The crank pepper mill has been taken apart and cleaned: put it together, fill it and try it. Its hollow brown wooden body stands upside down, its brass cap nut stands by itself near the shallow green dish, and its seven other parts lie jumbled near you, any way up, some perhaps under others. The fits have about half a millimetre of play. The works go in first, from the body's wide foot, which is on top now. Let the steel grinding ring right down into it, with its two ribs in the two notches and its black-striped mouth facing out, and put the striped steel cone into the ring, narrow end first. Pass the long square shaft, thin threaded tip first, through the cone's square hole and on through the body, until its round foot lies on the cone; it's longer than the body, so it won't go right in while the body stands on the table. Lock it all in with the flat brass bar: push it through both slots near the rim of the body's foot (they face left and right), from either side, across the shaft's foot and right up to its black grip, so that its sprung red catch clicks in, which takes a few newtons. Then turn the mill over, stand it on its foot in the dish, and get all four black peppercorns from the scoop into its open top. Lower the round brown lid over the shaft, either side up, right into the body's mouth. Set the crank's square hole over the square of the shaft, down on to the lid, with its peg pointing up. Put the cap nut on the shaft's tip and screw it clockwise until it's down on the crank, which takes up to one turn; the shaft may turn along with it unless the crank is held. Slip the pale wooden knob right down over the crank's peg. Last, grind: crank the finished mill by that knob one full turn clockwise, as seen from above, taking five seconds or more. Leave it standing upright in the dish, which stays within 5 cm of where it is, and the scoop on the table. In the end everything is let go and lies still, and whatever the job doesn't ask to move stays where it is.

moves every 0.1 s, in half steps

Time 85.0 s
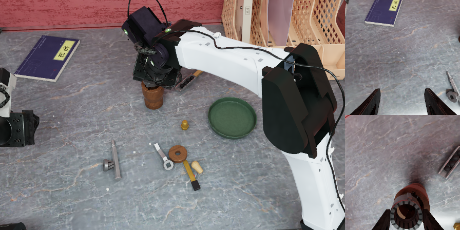C556 R487650384482585549595528486042 L422636340503571570600500495061

hold
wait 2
R498502496498504500490
R498504492498506500490
R498508492498506500490
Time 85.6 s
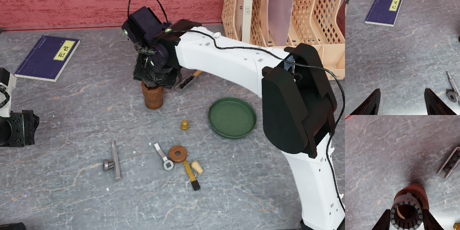C556 R487650385483585549595528485042 L422636340503571570600500495061

R500510494
R500512494
R500514494
R500514494
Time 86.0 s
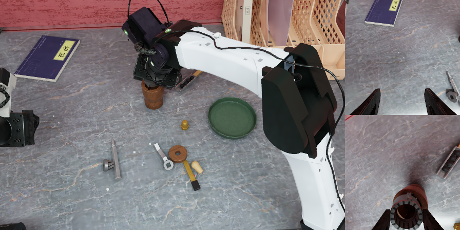C556 R487650385483585549595528484042 L422636340503571570600500495061

R500512494
R498510494
R498508494
R498508494
R498508496
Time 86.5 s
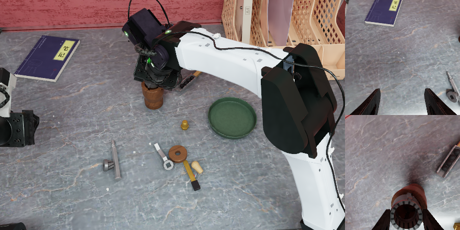C556 R488651385484586549595528483042 L422636340503571570600500495061

R498506496
R498504496
R498504496
R498502498
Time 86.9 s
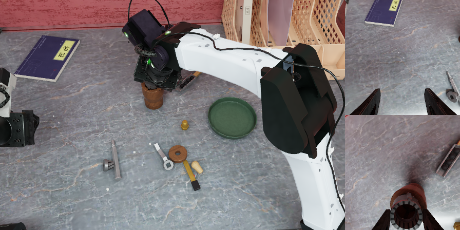C556 R488651384484586549595528483042 L422636340503571570600500495061

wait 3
R500500500
R502502498
R504502498
R504502496
R504498498
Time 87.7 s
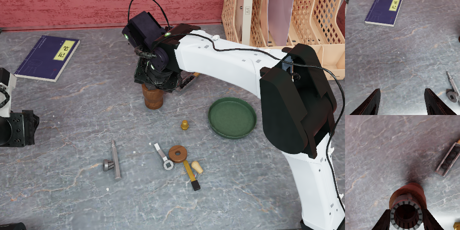C556 R488652384484586549595527483042 L422636340503571570600500495061

R504494498
R502494498
R504494498
R504494498
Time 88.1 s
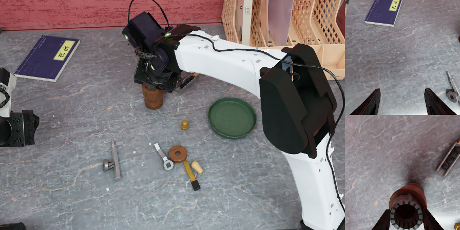C556 R488652384484586549595527483042 L422636340503571570600500495061

R504494498
R504494498
R504494498
R504494498
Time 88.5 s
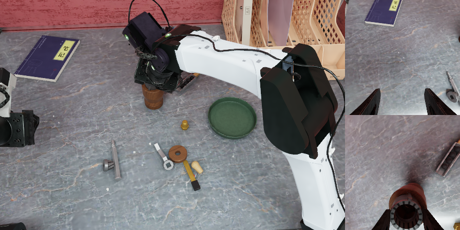C556 R488652384484586549595528483042 L422636340503571570600500495061

R502494500
R502496500
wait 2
R500504500
R498508500
R496510500500498496490
R494514500498498494490
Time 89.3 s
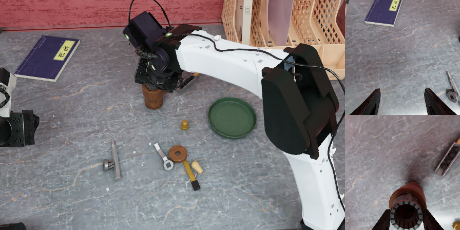C556 R488652383484586549595527483042 L422636340503571570600500495061

R494518500496498490490
R494518502495498486490
R490520504495498484490
R492534502493498482490
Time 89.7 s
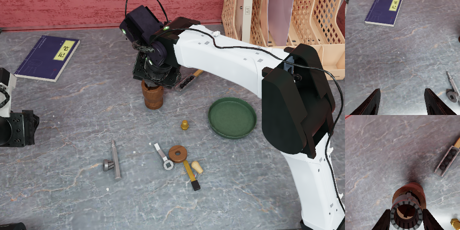C556 R487649384486586549595525483042 L422636340503571570600500495061

R496544498493498482490
R500546496493498486490
R498540498494498490490
R496534502496498492490
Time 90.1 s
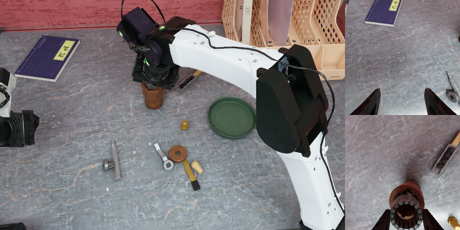C556 R488650383489588547596521482042 L422636340503571570600500495061

R494534504496498492490
R494530504498498494490
R496526500
R498520498
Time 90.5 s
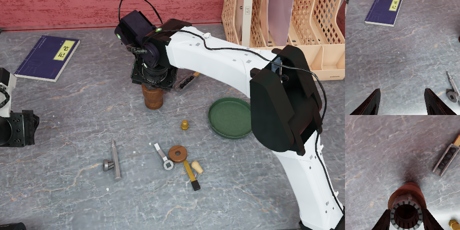C556 R487652384491588547597519483042 L422636340503571570600500495061

R498514498
R500514498
R500514498
R500514496
R500514496
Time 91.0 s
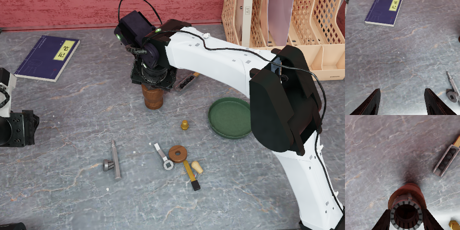C556 R487652384491588547597519483042 L422636340503571570600500495061

R500512496
R500512496
R500512496
R500514498494500494490
R502516500491500490490
R502516500489500483490
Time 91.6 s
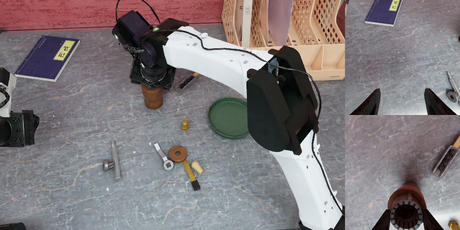C556 R487652385494588547597516483042 L422636340503571570600500495061

R502518498489500481490
R504518494489500481490
R506518490489500481490
R508516490487500483490
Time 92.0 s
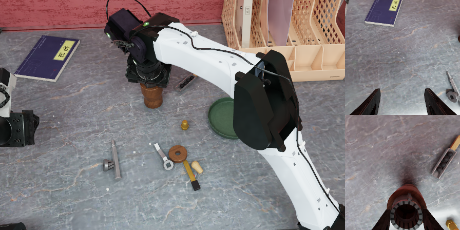C556 R486653386500589545598508483042 L422636340503571570600500495061

R506514490487500483490
R506508490489500489490
R506498490492500494490
R511492489494500496490
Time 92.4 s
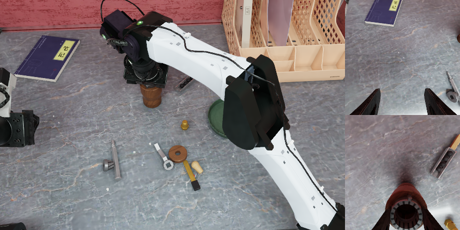C556 R486654386504590543598503483042 L422636340503571570600500495061

R508492490
R508492490
R506492492
R506492492
R506492492
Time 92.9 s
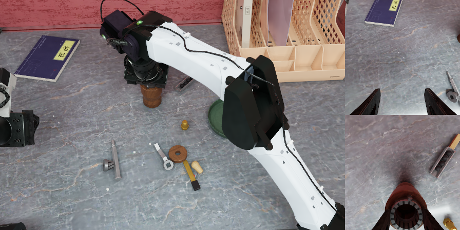C556 R486654385505591542599502483042 L422636340503571570600500495061

R506492492
R504492494
R502492494
R502494496
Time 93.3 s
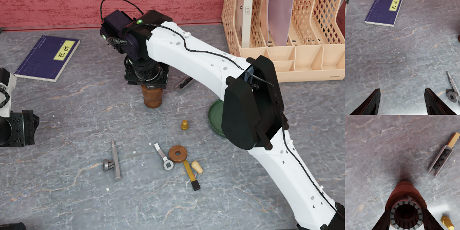C556 R486654385506591540599501483042 L422636340503571570600500495061

R500494500
R500494500
R500494500
R500494502
R500494502
R500494500
R500494500
R500494500
R500496500
R500496500
R500496502
R500496502
R500496500
R500496500
R500496502
R500496500500500502514 L508506494496524496500
R500496500500500500509 L514510491494550492500
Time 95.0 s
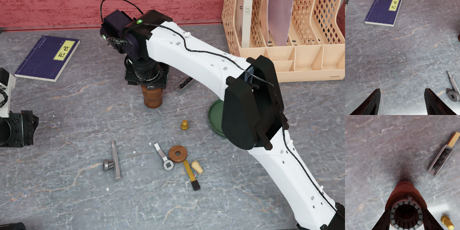C556 R486654384506591540599501483047 L420636340505572570600500493061

R500470500500500500508 L533524482491572488500
R500444502 L561526475493588486500
R533424490512490503500 L586534466495598482500
R571442471516478497500 L594536457497600480500
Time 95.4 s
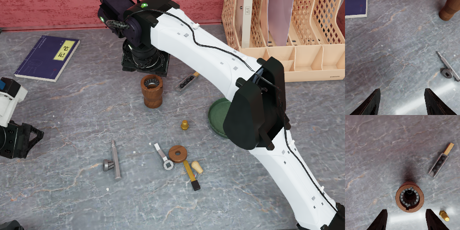C556 R489644382503590543599504486051 L424644336532576556591492460061

R619476448515474489504 L598542455499598478495
R608452471528472503500 L600548453497596478495
R598442493537476512505 L600552453497594476500
R603454491536478510500 L600556453495594476500
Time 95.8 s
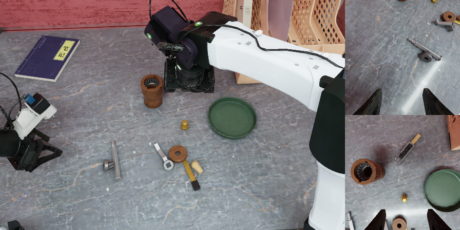C556 R512639369501589546600501497055 L434653331558575532563483424057

R603470487532478506500 L596556461495582476500
R605478481528476503500 L592554470495572478500
R607482477526476503500 L565528481501546480500
R605482473524474503500 L538506492503524484500
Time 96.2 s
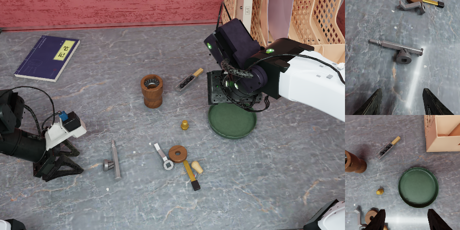C556 R533637361495583556600502505056 L444663327568573506533476409057

R606484471524472503500 L520486497505508486500
R606486469522470501500 L516486495501504486500
R602492467526462499500 L516486493499504488500
R594492467532452498500 L516486491497502488500
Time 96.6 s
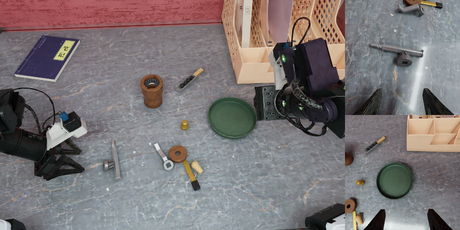C556 R556635353490576564599503512056 L445662328570571506530478407057

R549494482524458497500 L514488491496502490500
R504492500516464497500 L510490491494500492500
R469490515510468498500 L506494492496500496500
R477498517506480500500 L502498494
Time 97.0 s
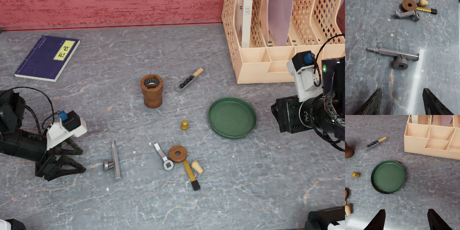C556 R561635350482572567597501524056 L446661327573568505529476408057

R485498517504488500500
R489494515506492500500
R493496514504496500500
R496496510
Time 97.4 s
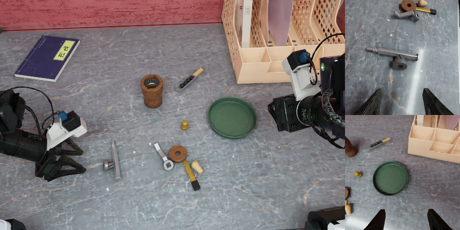C556 R560635352480571568596500529056 L446661327573568505529475408057

R498498506
hold
hold
hold
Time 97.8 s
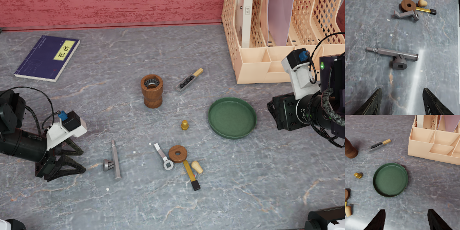C556 R559634352479570568596500529056 L446661327573568505529475408057

hold
L510508502510504502500
L520516505520508505500
L530524505526510505500
L531530512530508507500
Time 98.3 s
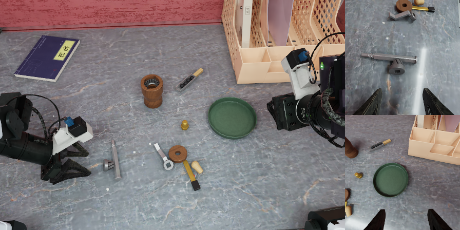C556 R559634352479570568596500529056 L450663325573568507524483404057

L529532519532506508500
L525530525532504508500
L515522527526500507500
L511520529520498507500
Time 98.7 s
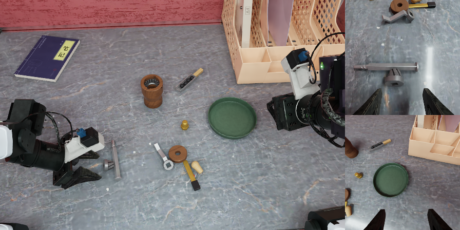C556 R559634352479570568596500529056 L454667326572568511520495402057

L509520526514496507500
L509522520510496506500
L503520516506496506500
L501522514502496506500
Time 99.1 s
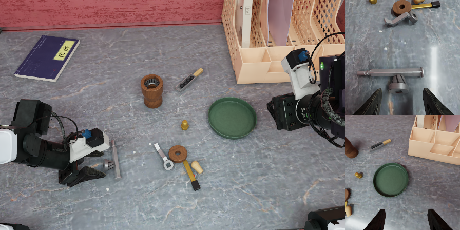C556 R559634352479570568596500529056 L456668327572568514519500402057

L503524512502496506500
L506528508500496506500
L506526508500496504500
L502522508500494504500
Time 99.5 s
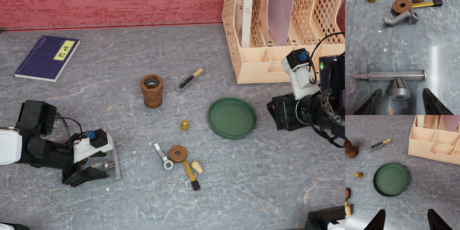C556 R559635352479570568596500529056 L458670328572568514519500402057

L498518508502494504500
L496516508502496504500
L496514508500496506500
L496514506500496506500
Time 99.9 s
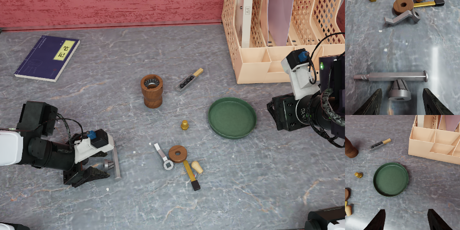C556 R559635352479571568596500529056 L458670328571568515520500402057

L496514506500496506500
L496512506
L496508502
L498506500
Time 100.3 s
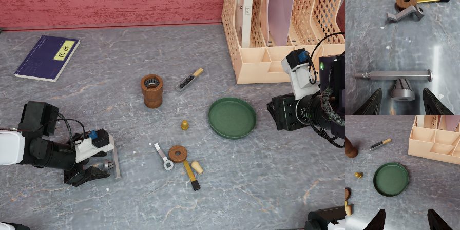C556 R559635352479571568596500529056 L458672329570570516522500402057

hold
hold
hold
L500500498500502498460
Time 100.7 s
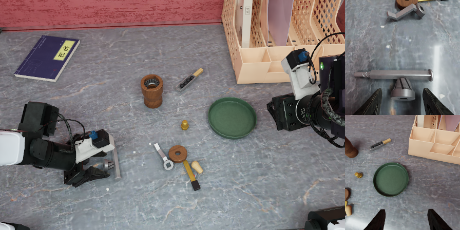C556 R559635352479571568596500529056 L457672329569570516522500402047

L500500498500502498460
L500498498500502498462
L502498498500502498472
L502498498500502498472
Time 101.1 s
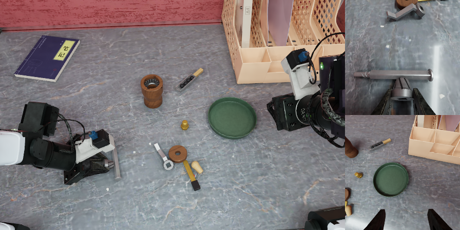C556 R559635352479571568596500529056 L457672329569570516522500402030

L502498498500502500472
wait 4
L500472500498498498490
L500446502498496498490
L504434508482474495490
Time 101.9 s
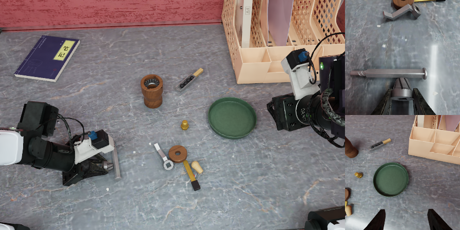C556 R559635352479571568596500529056 L457669328569571514522498403030

L507428520470454495490
L513438531456436492490
L514446535446426493490
L516446551444418493490
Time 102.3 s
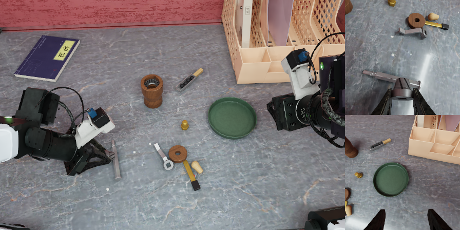C556 R559635352479571568596500529056 L461660331567572517545478414030

L519440563444414495490
L522436577446414495490
L524440581444412495490
L526448585442412495490
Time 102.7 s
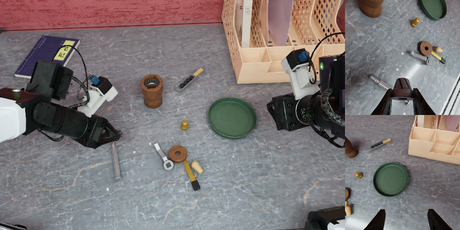C556 R559635352479571568596500529056 L467651342562576521571457445030

L526452583442410495490
L530452588444412495490
L530452588444412495490
L530454590444412497490
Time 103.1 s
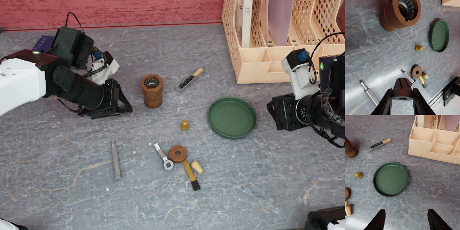C556 R559635352479571568596500529056 L474643356556580521583445489030

L530458588444412497490
L528464581444412497490
L526470575444412497490
L523476567442412497490
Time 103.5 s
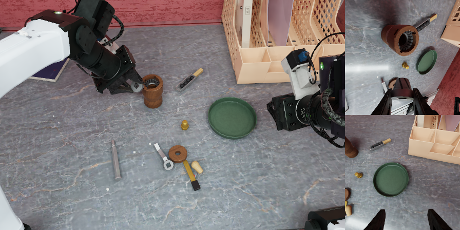C556 R559635352479571568596500529056 L481638371550585519577447536030

L521480565442414499490
L519488555442414499490
L516496547440414499490
L510506533440414499490
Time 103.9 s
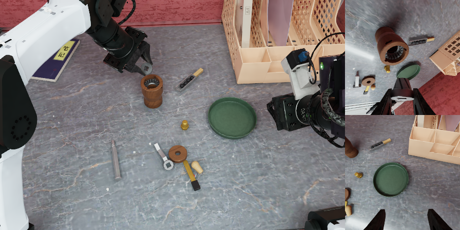C556 R559635352479571568596500529056 L485636383547587513554460574030

L507512526438416499490
L501524514442420499490
L500530508446424499490
L496546500460446500490
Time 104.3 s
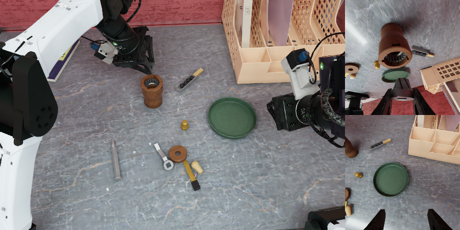C556 R559635352479571568596500529056 L486641387544590506523482596030

L496556500476464501490
L498542504490480500490
L498526506496488500490
L501496514504492498490
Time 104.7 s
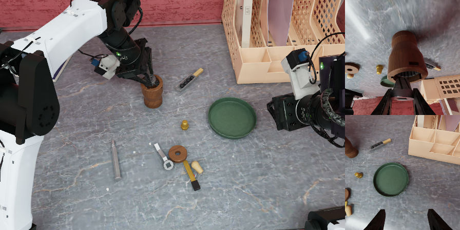C556 R559635352479571568596500529056 L485649385542591501514492599030

L503488514506494498490
L502490510504494498490
L500490508504494500490
L500490506
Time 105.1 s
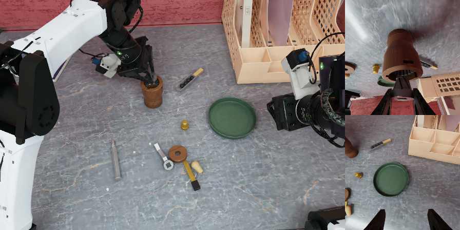C556 R559635352479571568596500529056 L486648386543590503513491599030

L498492504
L498492502
L496492502
L496494502
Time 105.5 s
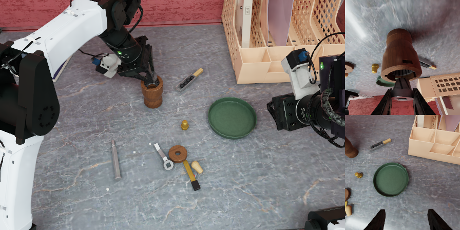C556 R559635352479571568596500529056 L486648387543590504511491599030

L496494502
L498492500
L498494500
L498492500
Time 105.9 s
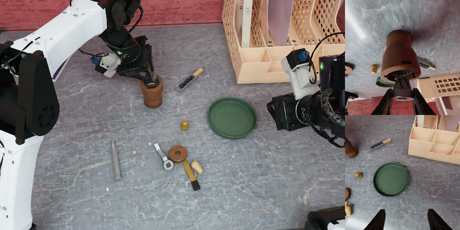C556 R559635352479571568596500529056 L485648387542590504511490599030

L500494500
hold
hold
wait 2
L502506500490500500490
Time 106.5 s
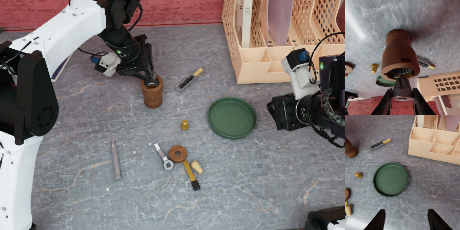C556 R559635352479571568596500529056 L485647387543590505511490599030

L504512500482500501490
L506518500480500503490
L504542496476500505490
L501560484472500509490
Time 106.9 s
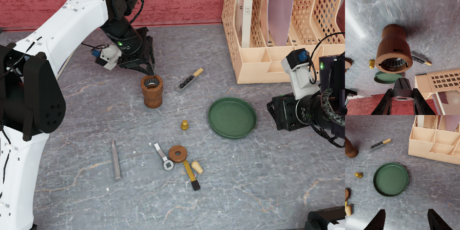C556 R559635352479571568596500529056 L486644389542591503511491599030

L499560482474500507490
L501552486478500505490
L500542490482500503490
L504536492486500503490
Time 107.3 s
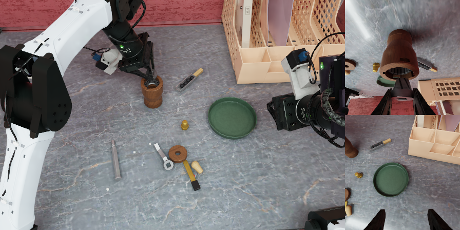C556 R559635352479571568596500529056 L486648388540592498511497599030

L504534492488500501490
L502534492488500501490
L500534494488500501490
L502534494488500501490
